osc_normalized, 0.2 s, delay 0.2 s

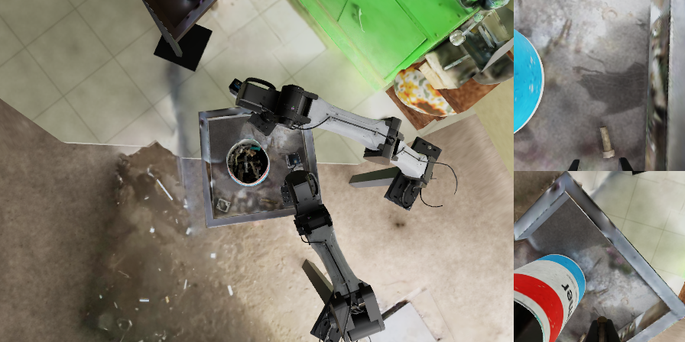R 471 -130 190, 26 7 -96, -11 -99 -11, 6. L 306 -40 53, 33 -36 -87, -74 -67 -1, 28. Camera 377 57 1426, 3 -5 -100, -87 -49 0

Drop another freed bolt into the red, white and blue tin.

[-0.029, 0.114, 0.067, 0.003, -0.040, 0.067, 1.00, 0.000, 0.000, 0.000, 0.000, 0.001, 0.004, 0.39]
